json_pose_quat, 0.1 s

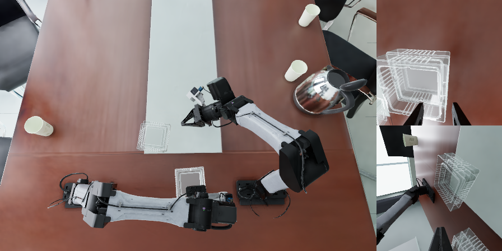R 243 -38 146, -19 86 -48, 7 -47 -88, 2. L -23 -78 98, 17 -1 -99, -98 -7 -16, 36. Camera 4 -40 874, 30 -2 -95, -1 -100 1
{"right": {"position": [0.243, -0.038, 0.146], "rotation": [0.508, -0.855, -0.081, 0.064], "gripper": 0.002}, "left": {"position": [-0.023, -0.078, 0.098], "rotation": [0.052, -0.730, 0.678, -0.066], "gripper": 0.036}}

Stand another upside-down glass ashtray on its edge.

{"right": {"rotation": [0.508, -0.855, -0.082, 0.063]}, "left": {"position": [-0.001, -0.048, 0.111], "rotation": [0.035, -0.761, 0.647, -0.025]}}
